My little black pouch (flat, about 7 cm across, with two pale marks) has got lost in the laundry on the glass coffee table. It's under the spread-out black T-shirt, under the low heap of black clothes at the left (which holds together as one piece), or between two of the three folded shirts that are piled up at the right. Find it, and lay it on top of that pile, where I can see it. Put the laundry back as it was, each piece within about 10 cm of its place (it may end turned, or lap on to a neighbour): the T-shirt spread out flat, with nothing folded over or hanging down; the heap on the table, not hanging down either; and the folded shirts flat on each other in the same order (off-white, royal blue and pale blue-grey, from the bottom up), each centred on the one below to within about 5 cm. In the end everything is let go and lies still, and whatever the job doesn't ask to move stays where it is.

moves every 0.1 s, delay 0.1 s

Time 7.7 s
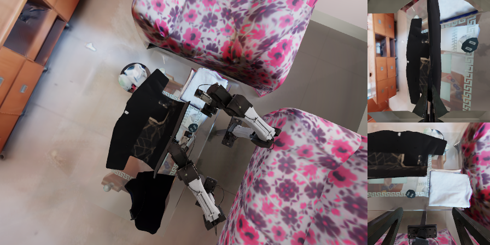C585 R527717295458589520543500590092 L483729245468577556577555467009

L445416524514504529492
L449420521514504528492
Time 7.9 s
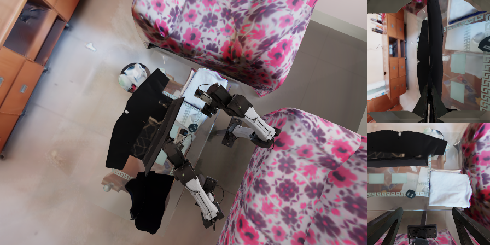C585 R527717295458589520543500590092 L472719250458568561567568470009

L454422518514503527492
L464431512512503523492
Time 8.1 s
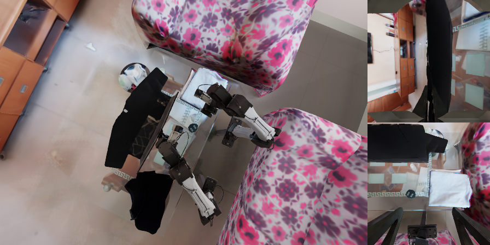C585 R527717295458589520543500590092 L464711254452559565559576473009

L472439507510502520492
L484451502508502515492
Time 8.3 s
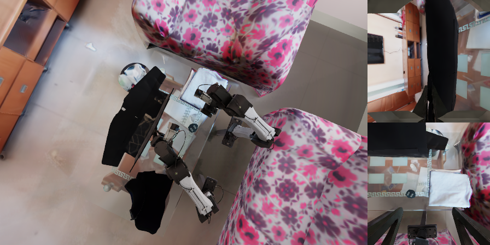C585 R527717295458589520543500590092 L460706257448554566553581475009

L491458498507502512492
L495462497507501509492
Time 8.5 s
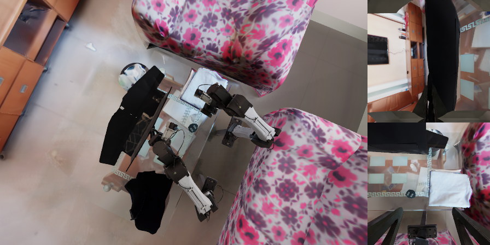C585 R527717295458589520543500590092 L459705257448553567551582475009

L495462497507501509492
L495463496507501508492
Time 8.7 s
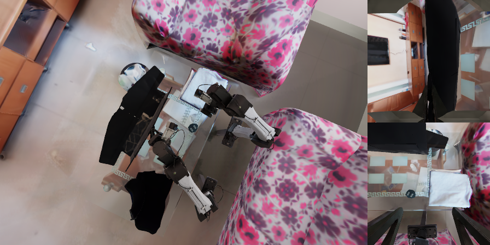C585 R527717295458589520543500590092 L459705257448552567550583475009

L495463497507501508492
L497468496506501507492
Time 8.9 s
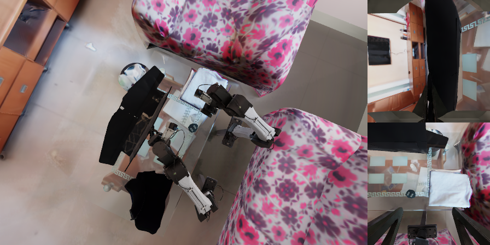C585 R527717295458589520543500590092 L458703257446550568548584476009

L500480497504501504492
L502489498
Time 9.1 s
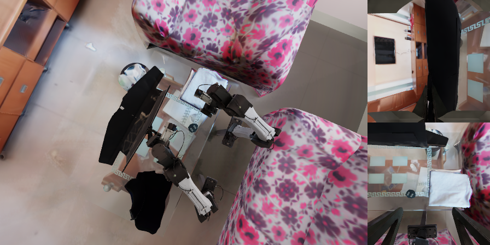C585 R527717295458589520543500590092 L457699257445546569545586478009

L502490498
L503490498
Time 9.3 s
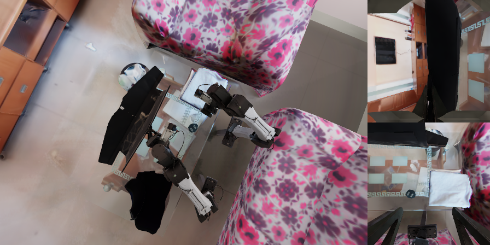C585 R527717295458589520543500590092 L457698257444546569545587478009

L503492498
L503494499
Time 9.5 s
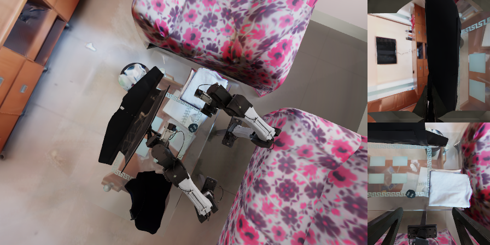C585 R527717295458589520543500590092 L456698257444545569544587479009

L503495498
L503495498
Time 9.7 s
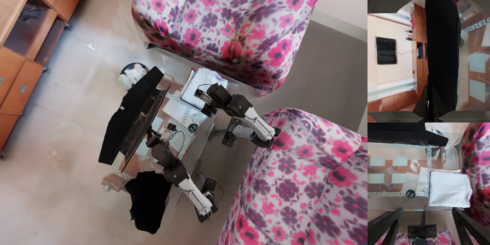C585 R527717295458589520543500590092 L456698257444545570544587479009

L503495499
L502498499
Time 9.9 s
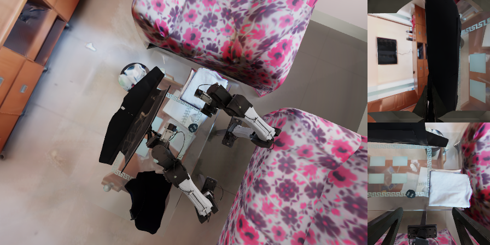C585 R527717295458589520543500590092 L457696257444545570544587479009

hold
L500502501
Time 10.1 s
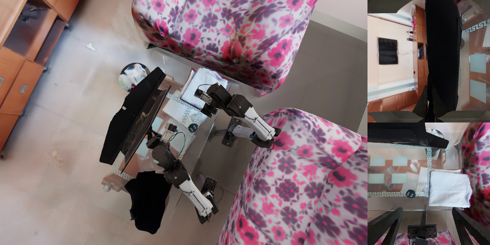C585 R527717295458589520543500590092 L457696256444544571543588479009

L500502501
L500502501
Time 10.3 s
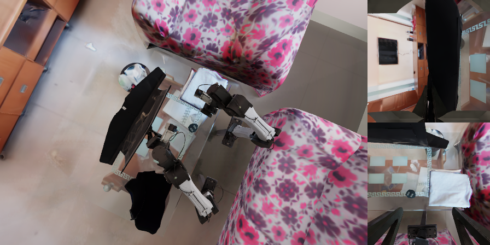C585 R527717295458589520543500590092 L457696256444544571543588479009

L500502501
L500502501
L500502501
L500502501
R500510495500498501500 L499502501
R500520490500497502500 L499502500
R502537480501494503500 L499502500
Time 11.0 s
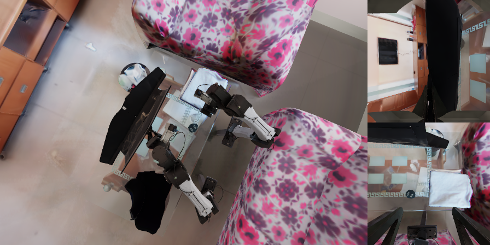C585 R526719295458589520543500590092 L457696256444544571543588479009

R502545470502492505500
R504556462501489506500 L499502501
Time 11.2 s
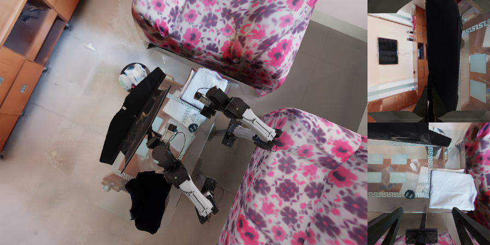C585 R526727292456588520540499591092 L457696256444544571544588480009

R504562461500489506500 L500502501
R504567460500489505500 L500502501
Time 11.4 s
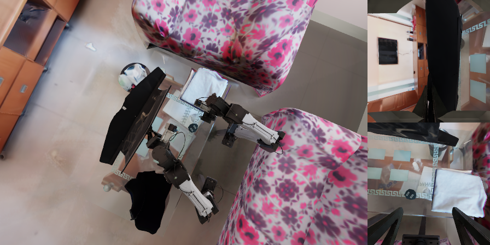C585 R527737287452585519535499594092 L457696256444544571544588480009

R502567459499489505500
R503568460499490505500 L499502500
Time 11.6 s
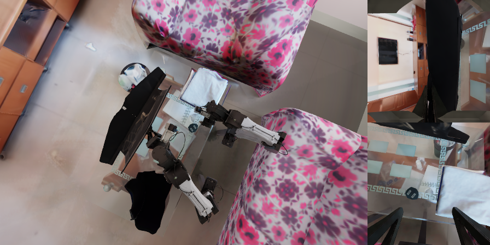C585 R527752278446583515525499597092 L457696256444544571544588480009

R504568462500491505500
R505564465500492505500
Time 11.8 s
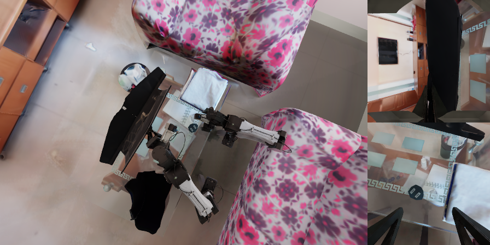C585 R526760273443581512520500598092 L457696256444544571544588480009

R505560469500493504500
R505546478500496503500
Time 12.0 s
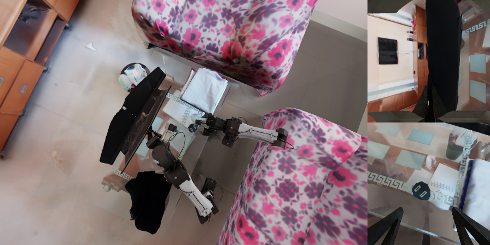C585 R527774265439579507512500599092 L457696256444544571544588480009

R505536484500498501500
R503519492
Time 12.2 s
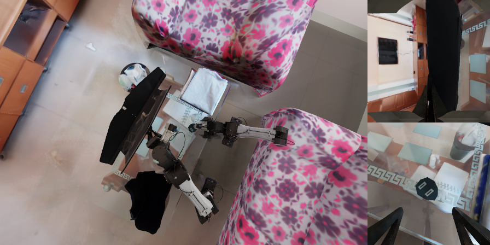C585 R527781262438578505509500600092 L457696256444544571544588480009

R502508497
hold
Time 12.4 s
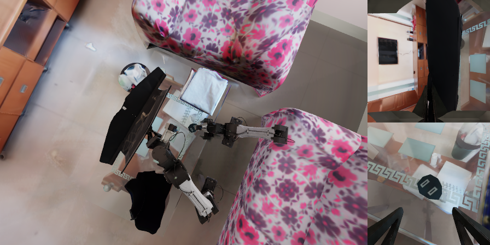C585 R528782261438578505509500600092 L457696256444544571544588480009

hold
hold
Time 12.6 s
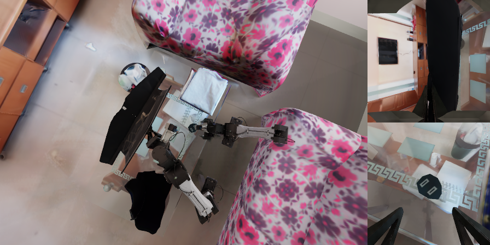C585 R528782261438578506509500600092 L457696256444544571544588480009

hold
hold
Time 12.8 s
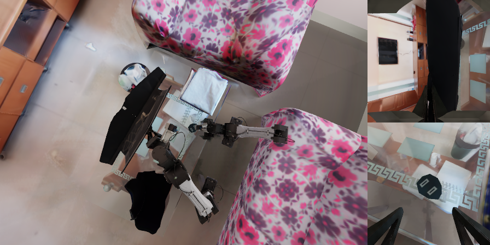C585 R528783261438578506510500600092 L457696256444544571544588480009

hold
hold
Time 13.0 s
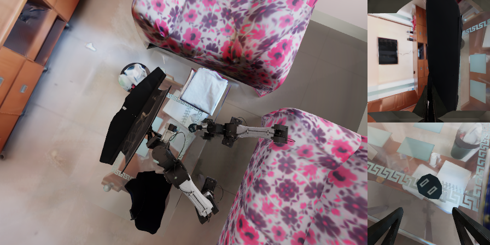C585 R528783261437578506510500600092 L457696256444544571544588480009

hold
hold
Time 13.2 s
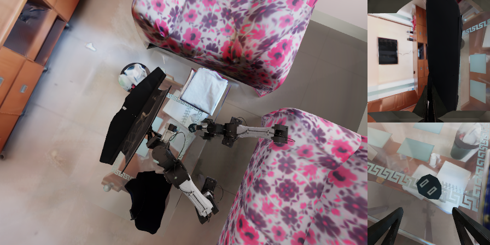C585 R528783261437578506510500599092 L457696256444544571544588480009

R492504501
R484510503
R478520504
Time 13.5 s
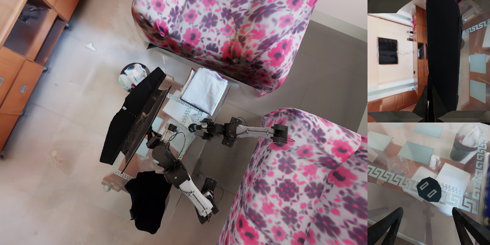C585 R525782262435576507510500599092 L457696256444544571544588480009

R476527506500499496500
R482526505500499496500
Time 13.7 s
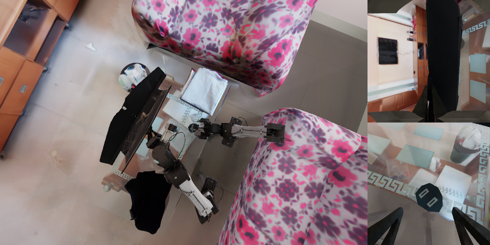C585 R520785262434575507510500599092 L457696256444544571544588480009

R488522504500499496500
R491516504
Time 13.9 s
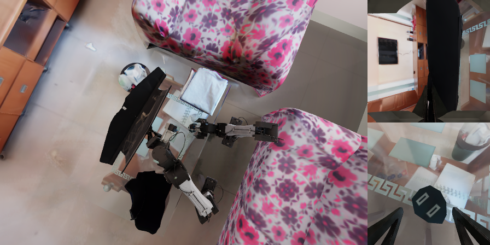C585 R517791262437577506510500600092 L457696256444544571544588480009

R494517503
R498512503
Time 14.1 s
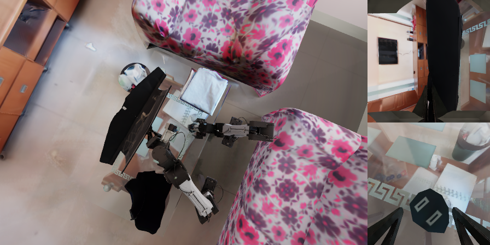C585 R515792263436577506510500600092 L457696256444544571544588480009

R503509502
R506508502500499496495
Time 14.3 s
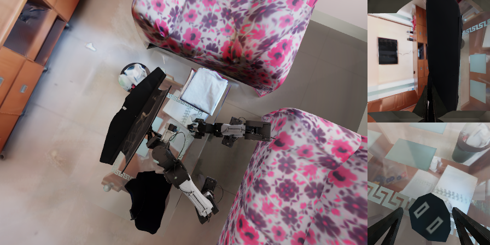C585 R514793263435576506510500600092 L457696256444544571544588480009

R506508502500499496495
R506508503500500496494
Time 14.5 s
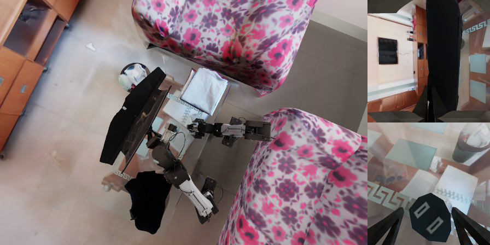C585 R514793262435576506510500600089 L457696256444544571544588480009

R506508503500500496494
R506508502500500496494
